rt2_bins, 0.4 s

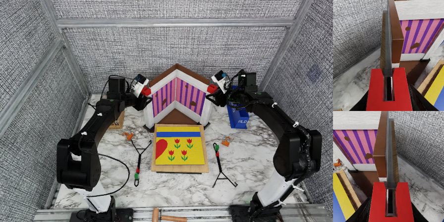R 473 -157 260, 59 65 -48, 73 -68 -1, 50. L 462 151 260, 63 -62 -47, -70 -71 -1, 49. Camera -151 66 873, 65 -1 -76, -2 -100 0

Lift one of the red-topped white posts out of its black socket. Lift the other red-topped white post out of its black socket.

0 127 128 128 128 128 128 124 128 128 127 128 128 128 125
